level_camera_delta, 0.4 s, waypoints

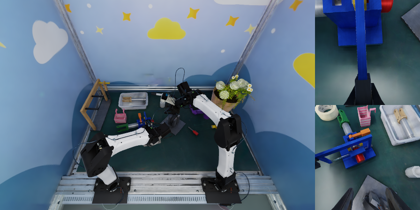R 63 677 543, -69 72 14, 19 -1 98, 47. L -43 776 379, -12 89 44, 97 2 23, 16. Camera 870, 0 76 65, 100 0 0

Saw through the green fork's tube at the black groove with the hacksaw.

R500500500500500500499 L501482497510498500484
